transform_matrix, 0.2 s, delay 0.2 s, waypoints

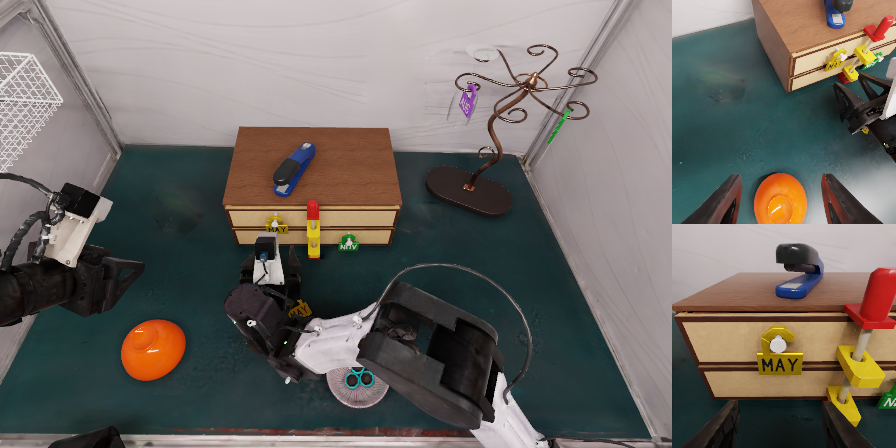R 357 93 102, 99 1 -12, 1 -100 0, 57. L 249 294 237, 69 -28 -67, -38 -92 0, 56. Camera -20 -4 688, 61 -3 -79, 0 -100 3
right matrix: 0.119 0.014 0.993 0.357 -0.001 -1.000 0.014 0.093 0.993 -0.002 -0.119 0.102; gripper: 0.057
left matrix: 0.620 -0.380 0.686 0.249 -0.253 -0.925 -0.284 0.294 0.743 0.003 -0.670 0.237; gripper: 0.056

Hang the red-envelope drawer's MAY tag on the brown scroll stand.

right matrix: 0.134 0.019 0.991 0.389 0.008 -1.000 0.018 0.099 0.991 0.005 -0.134 0.093; gripper: 0.058
left matrix: 0.624 -0.375 0.686 0.249 -0.250 -0.927 -0.280 0.294 0.741 0.003 -0.672 0.237
